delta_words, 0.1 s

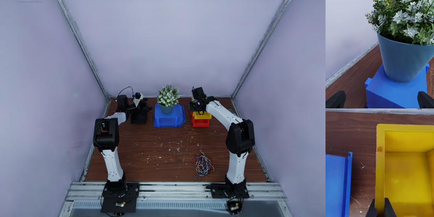R 218 728 613, 0 82 57, 100 -1 1, 10. L -114 695 625, 89 14 42, 43 -2 -90, 91. Camera 881, -1 77 64, 100 1 0

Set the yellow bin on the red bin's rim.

R right 3 up 9 away 1 tipaway 4 cw 1 close 10 L tipaway 0
